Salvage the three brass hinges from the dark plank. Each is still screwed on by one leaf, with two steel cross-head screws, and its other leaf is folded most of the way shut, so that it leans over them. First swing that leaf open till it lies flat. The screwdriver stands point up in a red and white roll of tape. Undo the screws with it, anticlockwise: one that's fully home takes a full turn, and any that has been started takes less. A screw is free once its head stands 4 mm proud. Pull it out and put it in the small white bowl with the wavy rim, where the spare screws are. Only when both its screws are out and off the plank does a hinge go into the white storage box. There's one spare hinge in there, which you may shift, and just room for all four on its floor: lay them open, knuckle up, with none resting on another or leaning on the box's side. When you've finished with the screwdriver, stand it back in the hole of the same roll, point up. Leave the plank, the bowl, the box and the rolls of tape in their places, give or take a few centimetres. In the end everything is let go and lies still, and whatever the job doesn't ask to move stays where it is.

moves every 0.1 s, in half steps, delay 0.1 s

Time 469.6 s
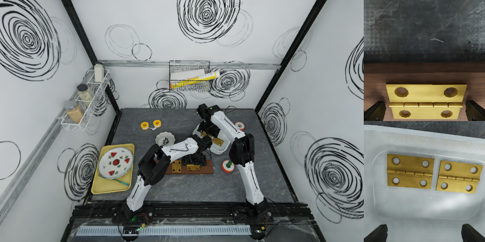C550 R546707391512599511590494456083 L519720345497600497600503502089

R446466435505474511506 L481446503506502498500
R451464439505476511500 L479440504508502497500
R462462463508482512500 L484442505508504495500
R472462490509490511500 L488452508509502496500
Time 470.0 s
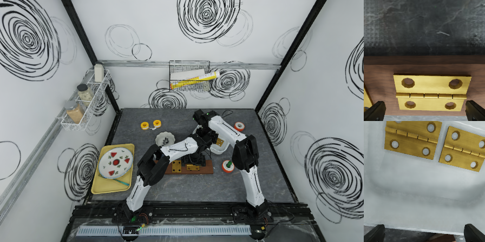C550 R541707380511599509594493467088 L517717343496600496600504501089

R483470499506494510500 L490466511508502497500
R486474497504496507500 L492474510508502497500
R488474496504496507500 L495474510508502497500
R490472495504496507500 L495474510508502497500
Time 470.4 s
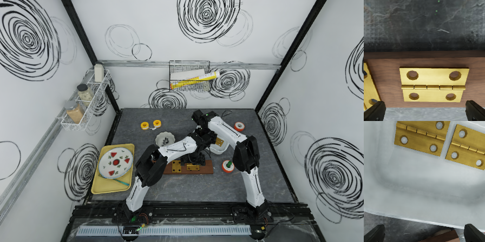C550 R539706380509599511595495469088 L516715343496600497600504501089

R491474497504498507500 L495474510508500497500
R491474497504498507500 L495474510508500497500
R490474495504496507500 L495474510508500497500
R490474495504496507500 L495474510507500496500
R491474494504498507500 L495474510507500496500
R492474495504498507500 L497476509507502496500
R491472494503498505500 L495478508507502496500
R491472494504498507500 L497480507506502498500
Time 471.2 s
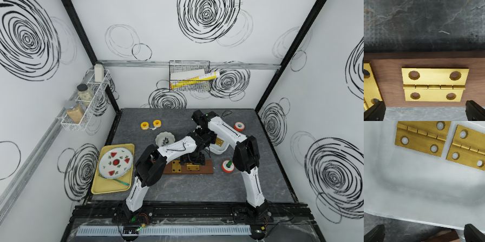C550 R539706380509599512595495469088 L516715344497600497600503501089

R491472494504498507500 L497480507506502498500
R492472495504498507500 L497482507506500498500
R492472495504498507500 L497482507505500497500
R492470495504498507500 L499482506505500497500
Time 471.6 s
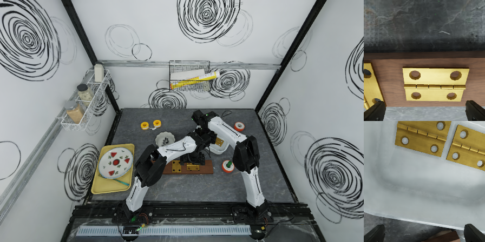C550 R539706380509599512595495469088 L516714344496600498600504501089

R491470494504498507500 L499482506505502497500
R491470494504496507500 L499482506505502497500
R491472494504498507500 L499482506505500497500
R491470494504498507500 L499482506505500497500
R491472494504498507500 L499482506505500497500
R491470494504498507500 L499482506505500497500
R494470494503498505500 L499482506505500497500
R494470494503498505500 L499484506505500497500
R494470494504498507500 L499488506
R491470494504498507500 L498494504
R491470494504496507500
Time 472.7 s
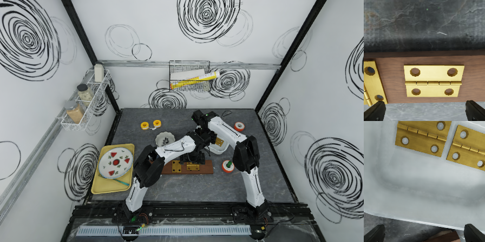C550 R539706380509599512595495469088 L516712344498600500600502501089

R491470494503496505500
R493470493503498505500
R491470494503498505500 L485496495
R492470495504498507500 L471490488
R492470495504498507500 L447482477503502501500
R492470495504498507500 L435472473506504498500
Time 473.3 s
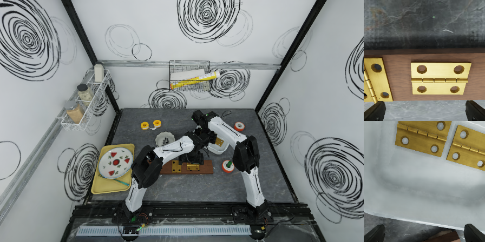C550 R539706380509599512595495469088 L513711343497600500600503501089

R491470494504498507500 L439472475508504497500
R491470494503498505500 L438470488514508496500
R494472494502498506500 L437474498519510497500
R494476494502498506500 L430476502521510499500
